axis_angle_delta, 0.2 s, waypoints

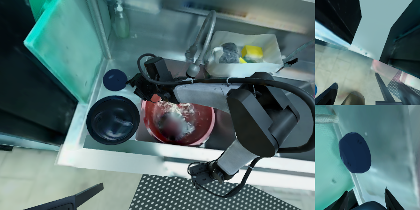R 403 -62 384, 47 57 -68, -47 -49 -73, 52. L 276 479 637, 49 1 -87, 2 -100 0, 92. Camera 93 -23 939, 34 -21 -92, -25 -96 12

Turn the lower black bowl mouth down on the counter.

right position: -0.7 1.2 5.0; rotation: -0.52 -0.19 0.84 16.6; gripper: 1.4
left position: 0.0 0.0 0.0
